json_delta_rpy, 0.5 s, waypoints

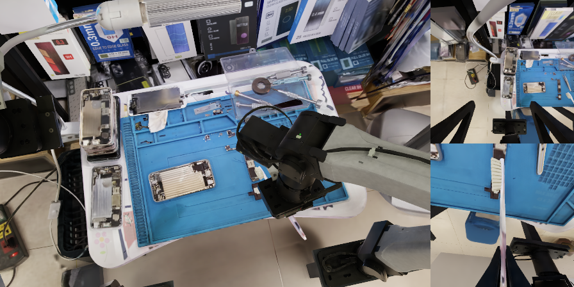R 122 -96 91, -18 0 -98, 19 -98 -3, 8. L 271 292 309, 47 -1 -88, 0 -100 2, 92. Camera 8 65 780, 36 -7 -93, -20 -98 0

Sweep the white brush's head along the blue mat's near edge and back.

{"right": {"position": {"x": 52.5, "y": -49.4, "z": 19.5}, "rotation": {"roll": 1.6, "pitch": -2.8, "yaw": 2.9}, "grip": 0.00}, "left": {"position": {"x": 0.0, "y": 0.0, "z": 0.1}}}
